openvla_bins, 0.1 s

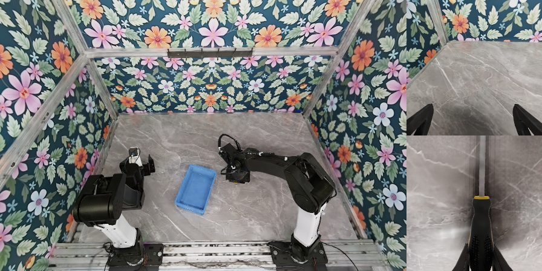R 153 204 940, 4 47 88, 99 10 -10, 24. L -301 107 934, -20 -56 80, 98 -11 16, 93. Camera 876, -1 -63 -78

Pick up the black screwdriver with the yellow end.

129 126 126 128 128 128 0 128 128 128 128 128 128 255
